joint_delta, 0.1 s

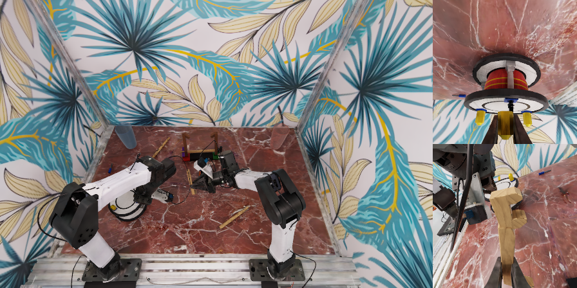R joints 27 110 58 7 -65 -20, 298 20 120, -15 94 -30, 93 3 -36, 11. L joints -33 97 70 -77 -27 57, 246 237 117, 6 51 -86, -100 7 -2, 16. Camera -110 -60 911, 63 -2 -78, 0 -100 2

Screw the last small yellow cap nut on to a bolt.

R500500500500500500489 L499500500473488497484
